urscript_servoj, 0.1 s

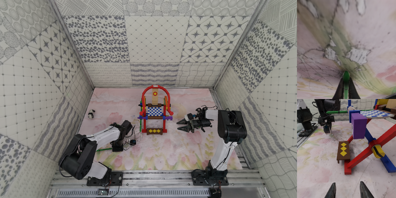R joints -3 113 61 -57 -76 -108, 296 -159 90, -1 97 -23, 100 0 -4, 38. L joints -27 83 39 -54 -14 54, 176 265 18, -1 27 -96, -99 -14 -2, 8. Camera -118 57 881, 64 -1 -77, 0 -100 0
servoj([-0.0608, 1.9672, 1.0657, -0.9944, -1.3292, -1.8832]) # right
rq_move(149) # right
servoj([-0.4650, 1.4558, 0.6885, -0.9381, -0.2524, 0.9385]) # left
rq_move(232) # left

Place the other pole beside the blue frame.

rq_move(146) # right
servoj([-0.4668, 1.3970, 0.7598, -1.0610, -0.2520, 0.9359]) # left
rq_move(255) # left
